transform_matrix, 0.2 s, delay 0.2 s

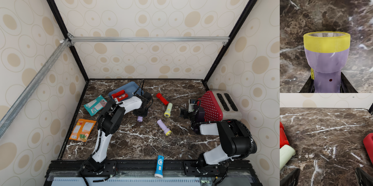R 381 -296 69, 88 -1 -48, 0 -100 2, 93. L 352 56 21, 15 -2 -99, -18 -98 -1, 36. Camera -124 68 879, 63 -1 -78, 0 -100 1
right matrix: 0.479 -0.002 0.878 0.381 0.020 -1.000 -0.013 -0.296 0.878 0.024 -0.479 0.069; gripper: 0.093
left matrix: 0.971 -0.184 0.151 0.352 -0.183 -0.983 -0.019 0.056 0.151 -0.009 -0.988 0.021; gripper: 0.036

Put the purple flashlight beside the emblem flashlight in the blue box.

right matrix: 0.478 -0.002 0.878 0.381 0.021 -1.000 -0.013 -0.296 0.878 0.024 -0.478 0.070
left matrix: 0.915 -0.381 0.133 0.369 -0.378 -0.924 -0.049 0.076 0.142 -0.005 -0.990 0.093; gripper: 0.000
